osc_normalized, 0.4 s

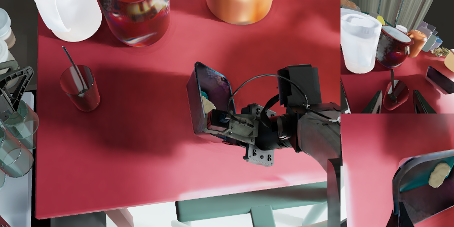R 316 -87 52, 26 63 -73, 96 -25 13, 3. L 443 269 197, 70 -69 -19, -62 -71 33, 45. Camera -4 -4 866, 43 2 -90, -11 -99 -8

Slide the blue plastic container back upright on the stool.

[-0.001, 0.091, 0.013, -0.262, -0.068, 0.160, 1.00, 0.000, 0.000, 0.000, 0.000, 0.000, 0.000, 0.03]
